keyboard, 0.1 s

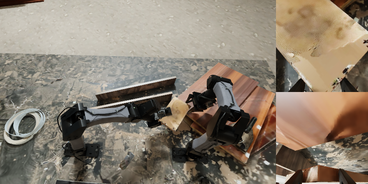R 303 777 354, -45 89 -3, 8 0 -100, 55. L 125 785 278, 64 76 11, 15 1 -99, 55. Camera 897, 0 86 51, 100 0 0

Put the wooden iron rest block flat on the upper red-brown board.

R> d7 w2 e1 x2 L> d6 w5 e1 x1
